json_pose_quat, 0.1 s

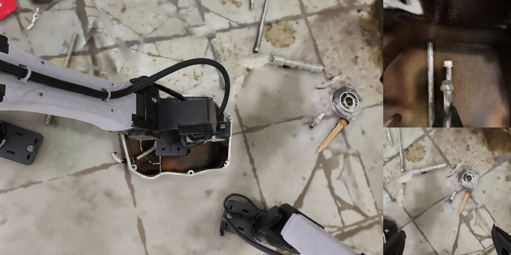R 274 -359 311, 45 -1 -89, -1 -100 0, 92. L 128 -69 28, 8 -41 -91, -96 -29 4, 6. Camera 2 0 698, 23 -11 -97, 31 -93 18
{"right": {"position": [0.274, -0.359, 0.311], "rotation": [0.002, 0.973, -0.005, 0.231], "gripper": 0.092}, "left": {"position": [0.128, -0.069, 0.028], "rotation": [0.145, 0.786, -0.579, 0.159], "gripper": 0.006}}

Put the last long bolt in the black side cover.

{"right": {"rotation": [0.002, 0.973, -0.004, 0.232]}, "left": {"position": [0.138, -0.077, 0.033], "rotation": [0.141, 0.788, -0.569, 0.188], "gripper": 0.000}}
